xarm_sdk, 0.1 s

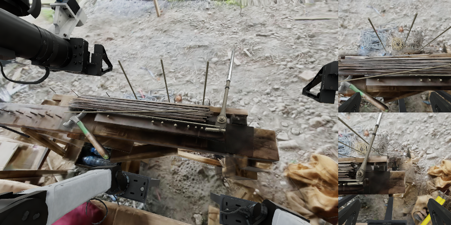R 274 -271 302, 44 1 -90, 1 -100 -1, 95. L 275 280 317, 50 2 -86, 2 -100 -2, 95. Camera 54 2 563, 42 18 -89, 20 -97 -10
right.set_servo_cartesian([273.5, -270.7, 301.8, -179.5, -26.2, 0.5])
right.set_gripper_position(850)
left.set_servo_cartesian([274.9, 280.4, 317.0, -178.9, -30.2, 0.4])
left.set_gripper_position(850)

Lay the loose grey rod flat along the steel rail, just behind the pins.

left.set_servo_cartesian([274.2, 280.8, 312.4, -179.5, -29.9, 2.9])
